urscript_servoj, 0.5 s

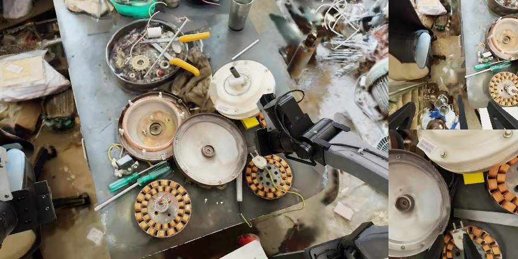R joints 21 87 57 -34 0 24, 330 -175 106, 41 18 -90, 0 -98 -20, 25. L joints 11 76 100 -83 6 12, 277 353 330, 51 2 -86, -2 -100 -4, 92. Camera 77 84 924, 37 -11 -92, -28 -96 0
servoj([0.3721, 1.5128, 1.0001, -0.5858, -0.0067, 0.4158]) # right
rq_move(185) # right
servoj([0.1984, 1.3186, 1.7388, -1.4516, 0.0970, 0.2097]) # left
rq_move(0) # left

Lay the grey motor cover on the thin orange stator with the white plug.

servoj([0.3855, 1.5495, 0.9919, -0.5291, -0.0015, 0.4371]) # right
rq_move(186) # right
